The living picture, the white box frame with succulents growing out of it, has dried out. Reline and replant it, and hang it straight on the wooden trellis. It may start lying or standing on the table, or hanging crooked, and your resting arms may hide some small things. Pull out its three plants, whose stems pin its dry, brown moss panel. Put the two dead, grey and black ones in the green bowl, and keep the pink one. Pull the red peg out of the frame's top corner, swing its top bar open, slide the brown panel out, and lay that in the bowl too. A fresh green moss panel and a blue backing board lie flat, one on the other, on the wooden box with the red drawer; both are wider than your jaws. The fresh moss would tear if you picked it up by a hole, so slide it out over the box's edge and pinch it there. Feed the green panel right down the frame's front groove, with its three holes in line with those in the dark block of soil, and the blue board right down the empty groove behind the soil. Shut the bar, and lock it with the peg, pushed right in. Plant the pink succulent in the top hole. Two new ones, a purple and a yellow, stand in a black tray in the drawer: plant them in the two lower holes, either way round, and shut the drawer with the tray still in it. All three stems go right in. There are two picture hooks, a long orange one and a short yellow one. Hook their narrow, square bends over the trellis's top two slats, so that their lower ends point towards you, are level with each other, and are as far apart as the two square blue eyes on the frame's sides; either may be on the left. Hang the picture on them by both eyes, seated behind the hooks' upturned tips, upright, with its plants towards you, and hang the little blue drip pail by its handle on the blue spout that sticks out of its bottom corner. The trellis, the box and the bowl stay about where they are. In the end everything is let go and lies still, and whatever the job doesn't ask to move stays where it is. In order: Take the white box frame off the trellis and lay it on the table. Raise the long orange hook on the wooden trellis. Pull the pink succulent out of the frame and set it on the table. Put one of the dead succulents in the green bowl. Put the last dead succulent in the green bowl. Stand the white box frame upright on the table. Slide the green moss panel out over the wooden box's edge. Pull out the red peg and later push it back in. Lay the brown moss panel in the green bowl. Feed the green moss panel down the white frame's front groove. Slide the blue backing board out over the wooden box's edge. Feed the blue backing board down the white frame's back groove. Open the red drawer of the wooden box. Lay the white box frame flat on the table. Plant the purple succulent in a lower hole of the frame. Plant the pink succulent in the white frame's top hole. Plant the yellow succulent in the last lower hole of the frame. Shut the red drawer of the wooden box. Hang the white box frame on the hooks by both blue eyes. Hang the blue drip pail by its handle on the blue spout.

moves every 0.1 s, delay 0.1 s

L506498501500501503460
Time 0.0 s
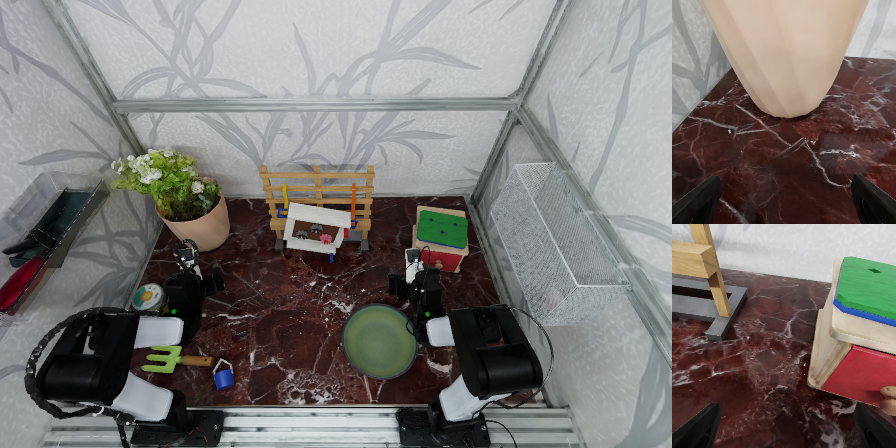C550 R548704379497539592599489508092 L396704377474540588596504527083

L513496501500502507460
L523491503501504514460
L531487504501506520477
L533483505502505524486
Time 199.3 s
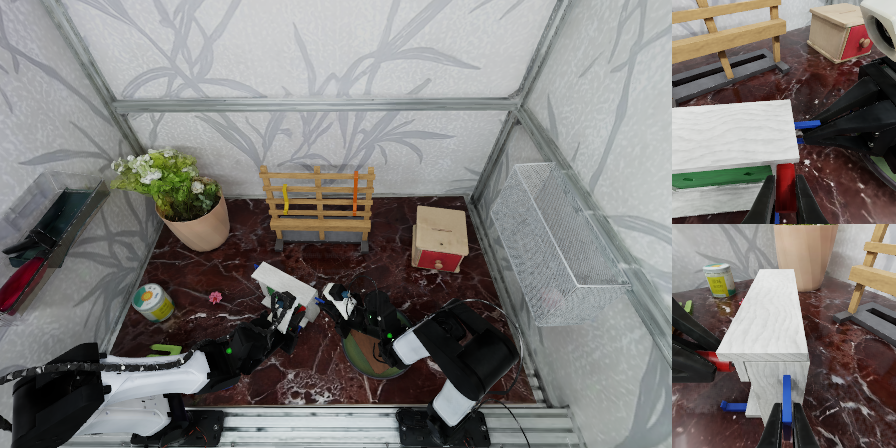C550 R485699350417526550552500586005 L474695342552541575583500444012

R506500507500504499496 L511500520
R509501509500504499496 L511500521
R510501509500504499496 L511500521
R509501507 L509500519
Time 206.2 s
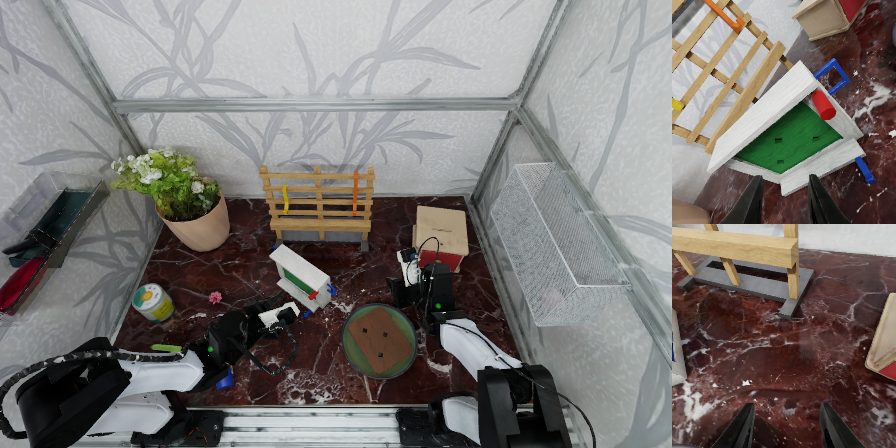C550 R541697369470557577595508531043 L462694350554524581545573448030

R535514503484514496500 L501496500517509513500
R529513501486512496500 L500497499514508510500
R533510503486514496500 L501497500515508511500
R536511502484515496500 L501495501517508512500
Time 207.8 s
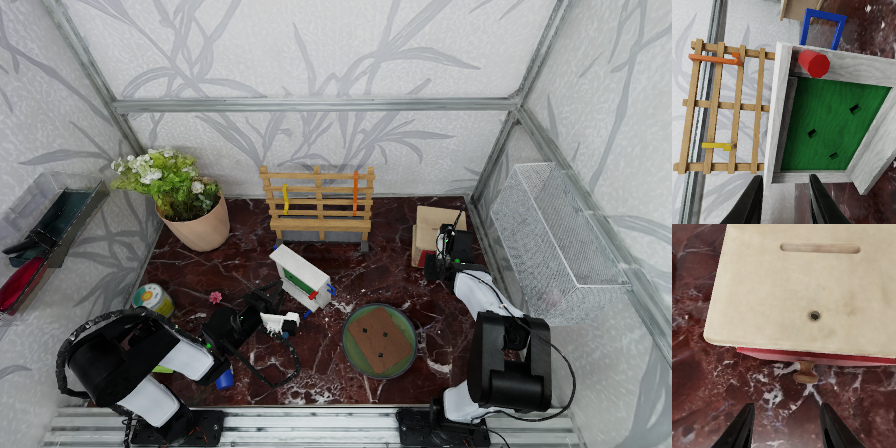C550 R569701380506579561599501489043 L459692358556511582504599484030

R508505493493504499500 L505494500509505504500
R508506493493503499500 L505494501509505504500
R507506493494503500500 L504493501508504503500
R505506492495502500500 L505492500507504503500
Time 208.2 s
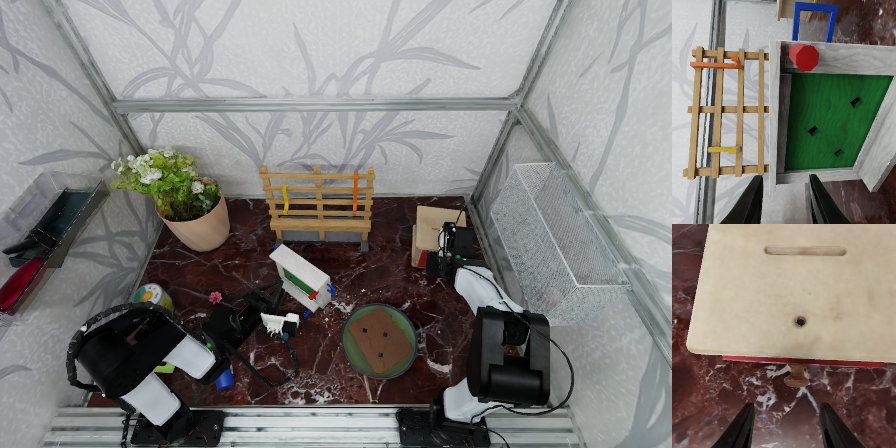C550 R571701380508580559599500486043 L458693359557509582498599490030

R503505491495501500500 L505492498506504501500
R502505492495501500500 L505493498504504500500
R502505492495501500500 L505494498503504499500
R502504492495501500500 L505496498502504499500
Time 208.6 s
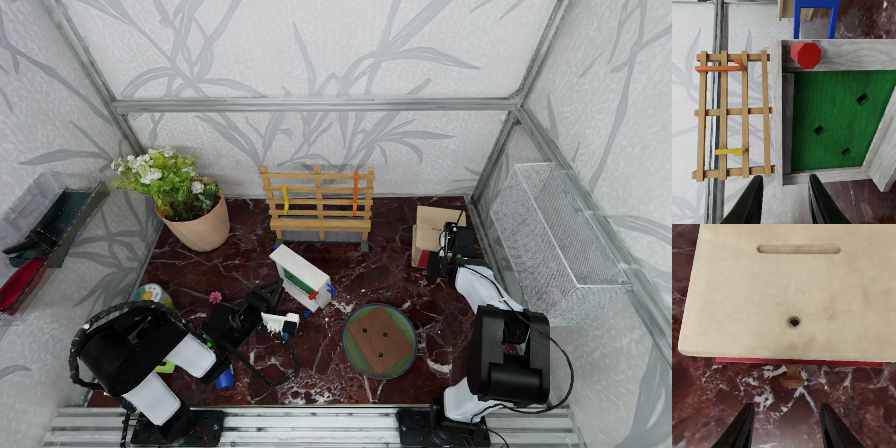C550 R571701380508581559599500486043 L459691359557508582496600493030

R502504493496500500500 L504496498502503499500
R501503495 L503498498
R500502497 L501499499
hold
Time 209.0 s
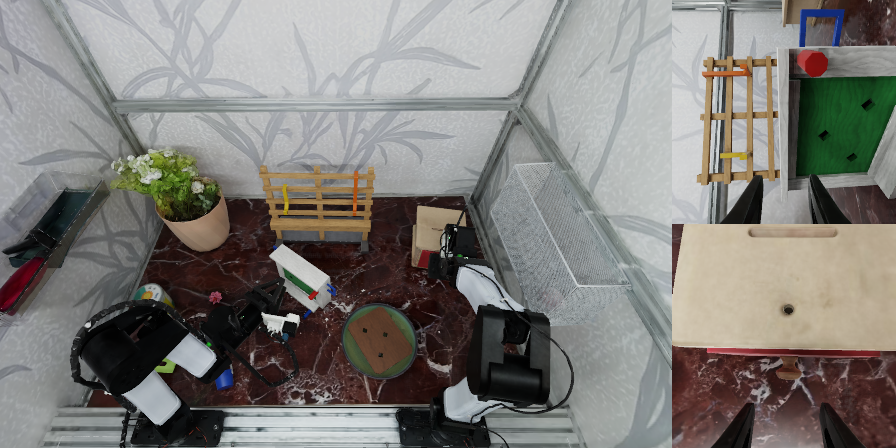C550 R572702378509583556599500485043 L460690359560505580497600495030

hold
hold
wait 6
R502503508502501500500 L503501506501501500500
R504506516504502499500 L506501512502501499500
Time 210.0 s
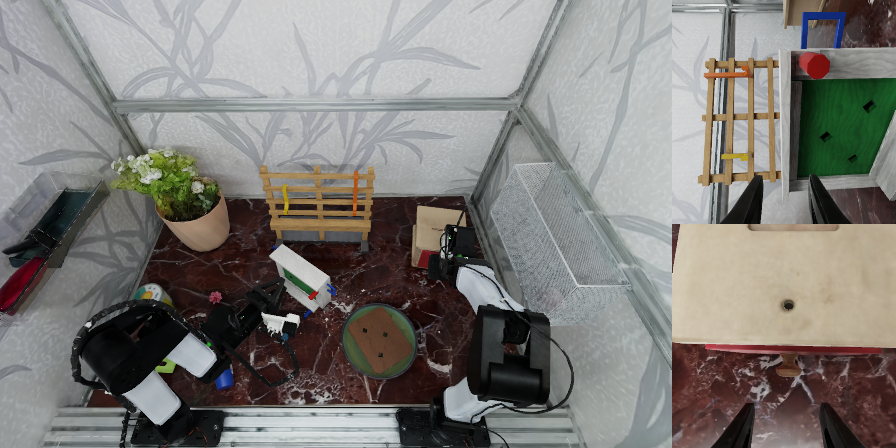C550 R572703378509583555599500485043 L460691359560506580497600495030

R503514519504502499500 L510499519504502498500
R502518520503502500500 L514494521505503497500
R502516517 L514491518505503497500
R502514515502502500500 L513491514504503498500
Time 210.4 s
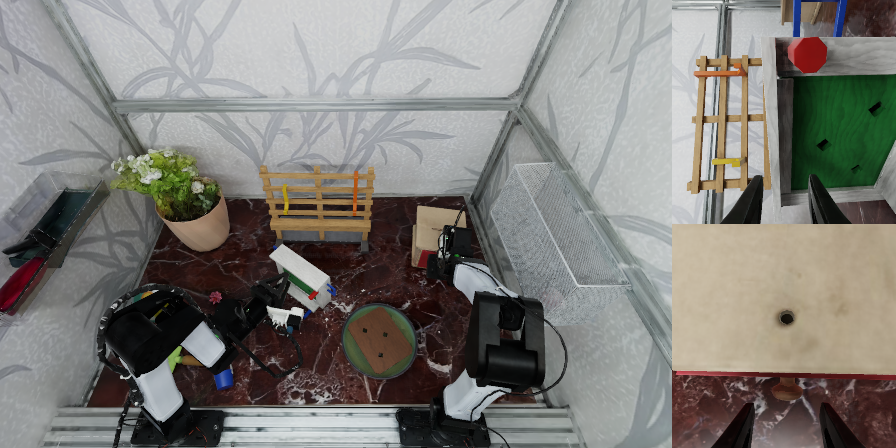C550 R573709382509583554599499485043 L463692366560504580498600497030

R502508512502502500500 L511494509503503499500
R502505510502502500500 L510497506
R501502507502502501500 L507499503
R501500505502502501500 L505500501
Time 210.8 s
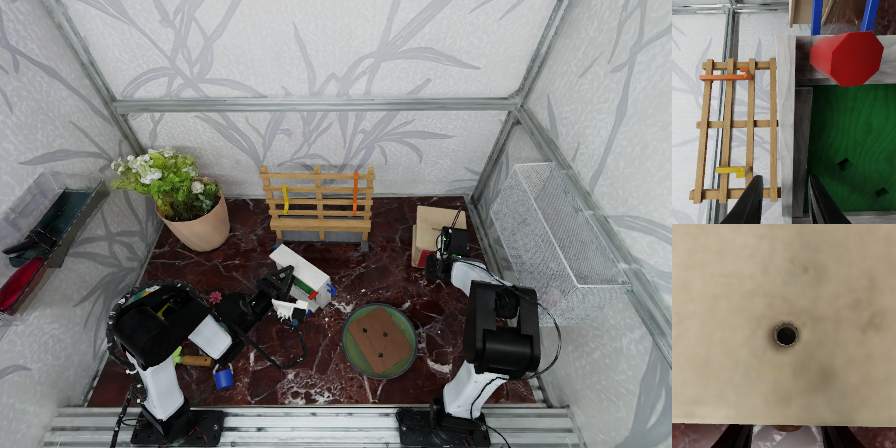C550 R573712384510583554599499484043 L465690369561501579499600500030

R501499504 L504500499
R500499504 L504501499
R500499504502502501460 L504500499
R500499503502501501460 L504500499
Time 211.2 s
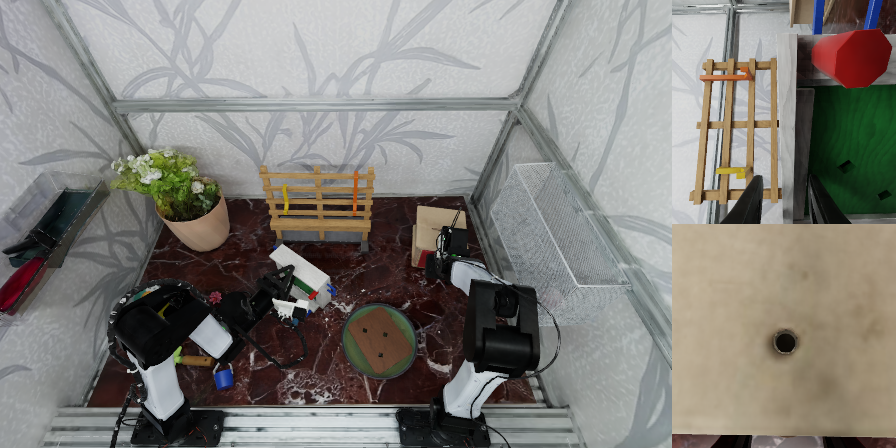C550 R573712384510583555599499484024 L466690369561501579499600500030

R500500502501501500476 L503500499
R500500502501501500477 L502501499
R500499502501501500477
R500500502
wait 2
R501500501
